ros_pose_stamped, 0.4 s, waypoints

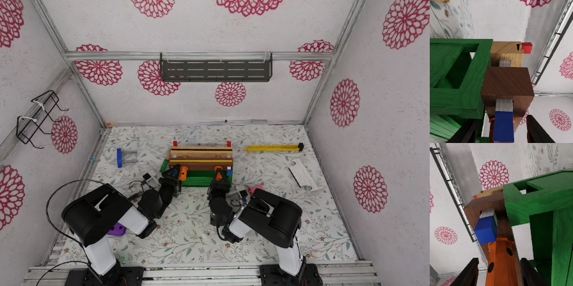R 332 -64 142, 100 -2 1, 1 24 -97, 48. L 354 95 141, 93 -37 -1, 1 -1 100, 56. Camera -117 -51 881, 64 0 -77, -1 -100 -1
right_pose: {position: {x: 0.3319, y: -0.0636, z: 0.1417}, orientation: {x: -0.430, y: 0.559, z: -0.443, w: 0.554}}
right_gripper: {position: 0.0483}
left_pose: {position: {x: 0.3535, y: 0.0954, z: 0.1406}, orientation: {x: 0.590, y: 0.398, z: 0.397, w: 0.579}}
left_gripper: {position: 0.0557}

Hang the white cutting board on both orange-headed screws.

right_pose: {position: {x: 0.2858, y: -0.0670, z: 0.1470}, orientation: {x: -0.451, y: 0.556, z: -0.479, w: 0.508}}
right_gripper: {position: 0.0489}
left_pose: {position: {x: 0.2973, y: 0.1122, z: 0.1395}, orientation: {x: 0.619, y: 0.376, z: 0.420, w: 0.547}}
left_gripper: {position: 0.0562}
